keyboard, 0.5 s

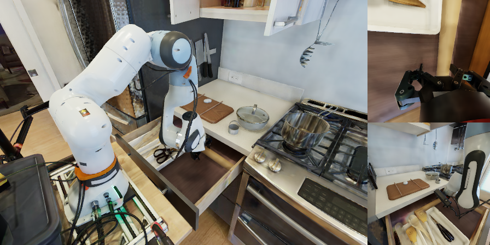R 94 760 744, 24 94 24, 69 -34 63, 88. Camera 627, -2 58 81, 100 3 0

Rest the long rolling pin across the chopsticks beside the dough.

> a5 f1 s3 e1 x1
